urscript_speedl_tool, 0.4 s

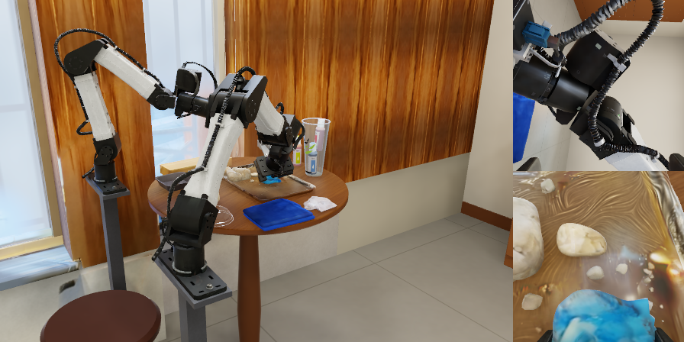R 40 490 1377, -17 72 67, 93 -10 35, 58. L -51 291 1336, 92 17 -34, 18 -98 -2, 81. Camera 518, 0 32 95, 100 0 0

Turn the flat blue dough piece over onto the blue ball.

speedl(in_tool([0.038, -0.024, -0.071, 0.29, 0.00, 0.93]), a=5) # right
rq_move(114) # right
speedl(in_tool([0.000, 0.000, 0.000, 0.00, 0.00, 0.00]), a=5) # left
rq_move(31) # left
